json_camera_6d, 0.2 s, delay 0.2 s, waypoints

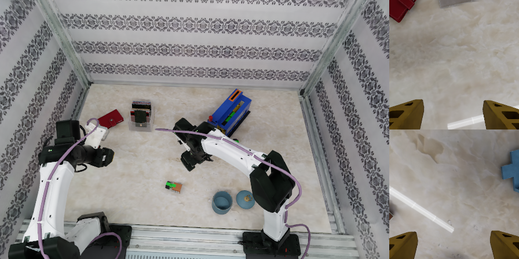R 11 118 930, -2 39 92, 79 -56 25, 61. L -332 85 855, 14 6 99, 95 26 -15, 50. Camera 954, 1 -53 -85
{"right": {"position": [0.011, 0.118, 0.930], "rotation": [-0.613, -0.730, 0.301, 0.790, -0.558, 0.254], "gripper": 0.061}, "left": {"position": [-0.332, 0.085, 0.855], "rotation": [0.265, -0.964, 0.020, 0.954, 0.259, -0.150], "gripper": 0.050}}

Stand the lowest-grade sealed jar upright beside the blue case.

{"right": {"position": [-0.087, 0.190, 0.900], "rotation": [-0.920, -0.230, 0.316, 0.366, -0.794, 0.485], "gripper": 0.064}, "left": {"position": [-0.332, 0.085, 0.855], "rotation": [0.266, -0.964, 0.017, 0.954, 0.261, -0.150], "gripper": 0.050}}
